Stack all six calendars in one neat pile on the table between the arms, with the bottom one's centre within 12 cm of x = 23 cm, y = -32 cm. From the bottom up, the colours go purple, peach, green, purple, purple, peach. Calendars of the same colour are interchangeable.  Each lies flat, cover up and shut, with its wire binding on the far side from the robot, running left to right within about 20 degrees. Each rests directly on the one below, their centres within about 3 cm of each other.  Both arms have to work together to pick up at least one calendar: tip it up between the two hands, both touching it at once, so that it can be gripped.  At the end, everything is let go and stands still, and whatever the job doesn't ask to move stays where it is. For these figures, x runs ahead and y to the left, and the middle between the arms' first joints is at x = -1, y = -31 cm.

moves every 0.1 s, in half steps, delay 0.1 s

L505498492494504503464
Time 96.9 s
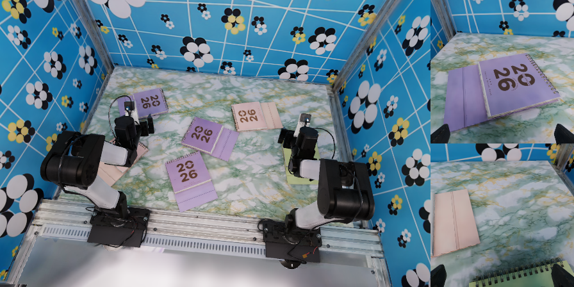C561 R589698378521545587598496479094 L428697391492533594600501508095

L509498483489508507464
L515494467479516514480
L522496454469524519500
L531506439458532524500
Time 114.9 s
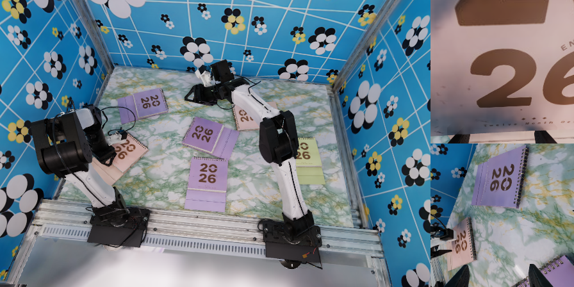C561 R482683404423560521563568539053 L395714351488598485577500436059

L540504569506530497500
R481508490496498502500 L540504563504524498500
R460518477492494505500 L535506551504518496500
R422536457487488511500 L525504532502510496500
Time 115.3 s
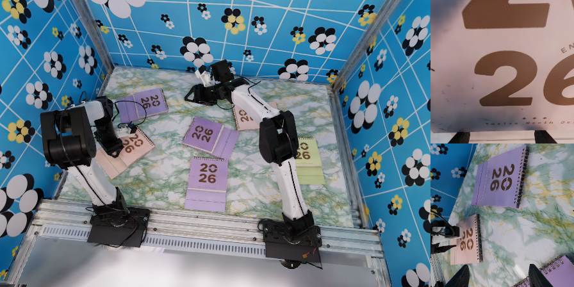C561 R481683403423560521563568539053 L401714361485598488567502426059

R395554441481484516500 L515504515
R369576429474480520500 L508498501
R361606424466478521500 L506492495498500496500
R369624429464480519500 L497476488
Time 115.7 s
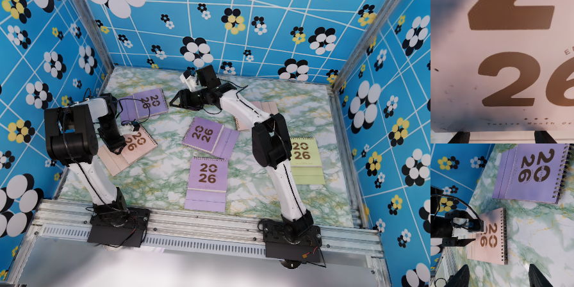C561 R465683393417554512553573542053 L402714364484598489565502424059

R382614440466484519500 L488458483
R408578460473488518500 L484442479
R428548476481492518500 L480430478
R457530492489496513500 L476448452518500480511
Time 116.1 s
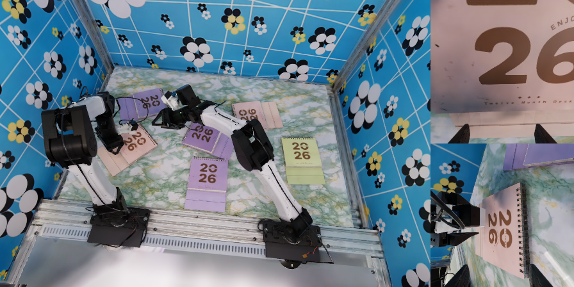C561 R447697382413550496545582534053 L401709362485598487566500425059

R480528500491498509500 L475476422531498463511
R492536503490498505500 L477500396540498450507
R496542504492498503500 L486510405549502444500
R496544504492498501500 L497510444550510452500
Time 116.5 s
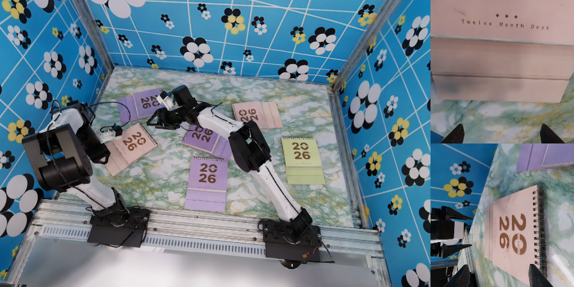C561 R444695381411545494541585534053 L394705346500600497572498431070

R498546504492500501500 L503506470547516462500
R498548504492500499500 L514502501536520477500
R500552502492500499500 L517498511527518486500
R500552502492500499500 L515496515519512492500
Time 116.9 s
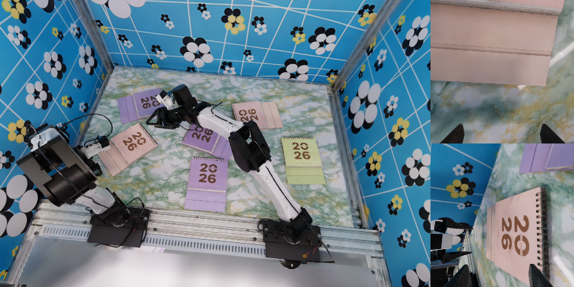C561 R443694381411545494540585534053 L392707338517598512572496430070

R500552502492500499500 L513498513516508495500
R500554502492500499500 L509498509514504497500
R500554502492500497500 L509498509512502497500
R500554502490500497500 L509500507510502497500
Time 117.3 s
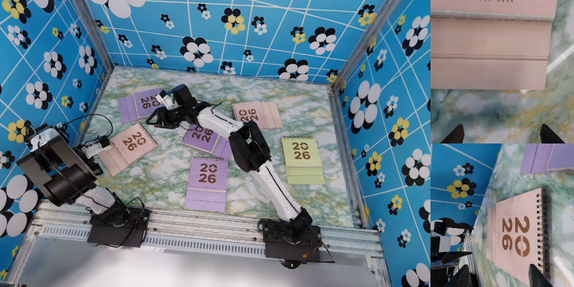C561 R443694381410544495540585535053 L393707339519597515569497428070

R502554502490500497500 L508500505510502497500
R502554502490500497500 L508500505510502497500
R500554502492498497500 L509500507510502497500
R500554502492498497500 L508500505510502497500
R502554502490500497500 L508500505510502497500
R502558500490500497500 L508500505510502497500
R502558500490500497500 L508500505510500497500
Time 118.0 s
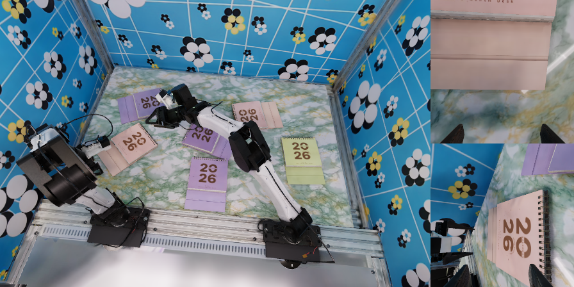C561 R443693381410544495539585535053 L393706339519597515569498427070

R502558500490498497500 L508500505510500497500
R502560500490498497500 L506498505508500497500
R502558500490498497500 L505498506508500497500
R502558500490500497500 L503498506508500497500
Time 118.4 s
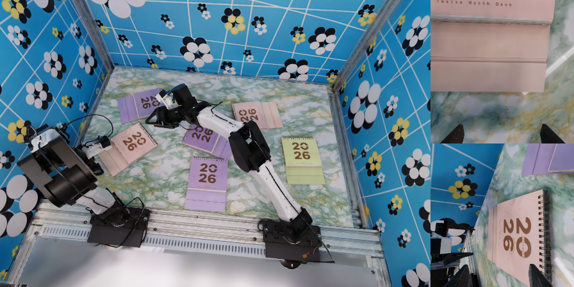C561 R443693381410544495539585535053 L393707339520597516569498427070

R502560500490500497500 L503498506508500497500
R502560500490500497500 L502500504506500497500
R502560500490500497500 L502500504506500499500
R502560500490500497500 L502500504506500499500
R502560500490498497500 L502500504506500499500
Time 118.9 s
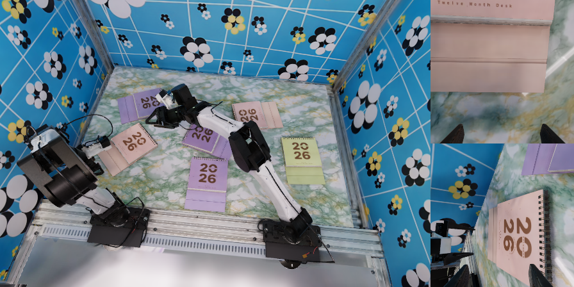C561 R443694381410543495539585535053 L393707339520597517569498427070

R504556500492498495500 L504500504
R506542499494500497500 L504500504
R504520500 L504498504
R504510500 L502498504
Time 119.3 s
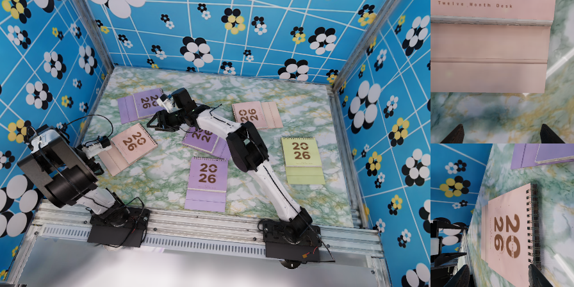C561 R443700381411545493541586532053 L393707339520596517569499427070

R502506502 L502498504
R502504504 L502498504
R502504504 L502498504
R502502504 L502498504
R497526508 L499520506
R489550513 L495542510504502498500
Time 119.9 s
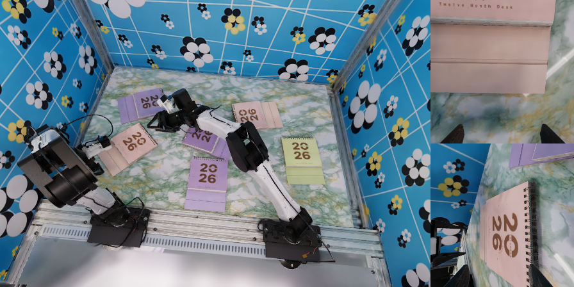C561 R443700381411545493541586532053 L393707340520596518569499427070

R489572511 L495552508
R491588507 L495550506
R495580494494502497500 L495538506
R493566487494502495500 L495532508
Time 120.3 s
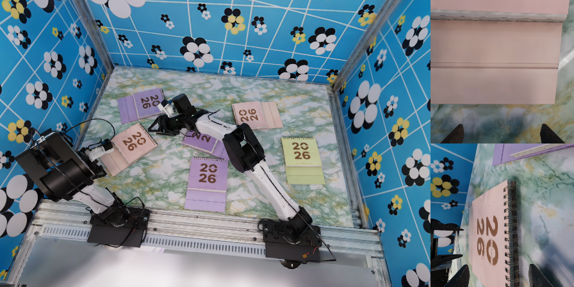C561 R442710382411545493541586531052 L393713340521596518568498427070

R490556477491500493500 L499528506
R487562467489500489500 L502528504
R476562456487496489500 L508522505
R467562449487494489500 L513516507
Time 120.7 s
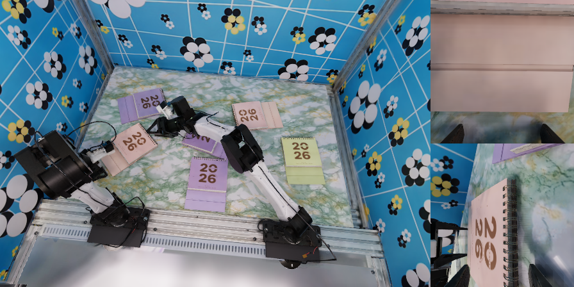C561 R440711380410544492539586532052 L393716341520596519568500427070

R459558443485492489500 L517516509500500496500
R454556438483490489500 L521514512499502494500
R456550438481490492500 L523514514501502492500
R453544426481486494500 L527512516503502490500
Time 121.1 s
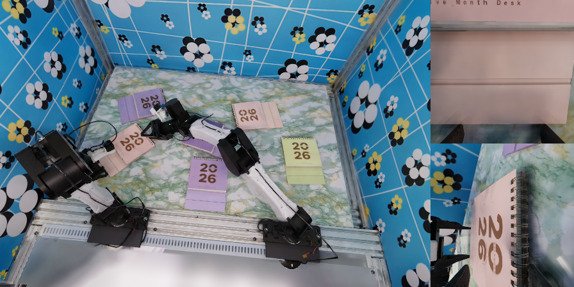C561 R433710377410542490537587532052 L393716342520596519568501427070

R457522421478484502500 L530512518505502490500
R461502425477484508500 L531512515505502488500
R473458438471486519500 L529512512503502488500
R482412457472490528500 L525512510503502488500
